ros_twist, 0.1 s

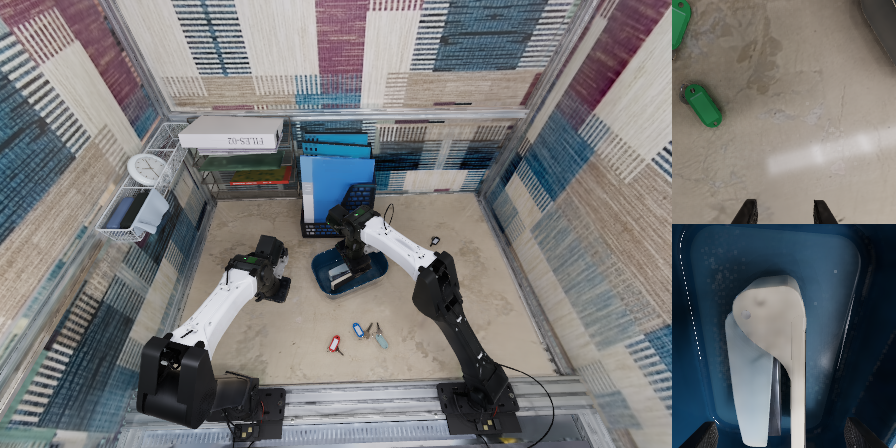R 371 9 82, 4 4 -100, -89 -45 -5, 75. L 269 235 110, 23 -6 -97, -25 -97 0, 35. Camera -96 68 892, 62 -1 -78, -3 -100 -1

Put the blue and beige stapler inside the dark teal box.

right_twist: {linear: {x: -0.110, y: -0.231, z: 0.033}, angular: {x: -0.22, y: 0.27, z: -0.26}}
right_gripper: {position: 0.076}
left_twist: {linear: {x: 0.000, y: 0.000, z: 0.000}, angular: {x: 0.00, y: 0.00, z: 0.00}}
left_gripper: {position: 0.035}
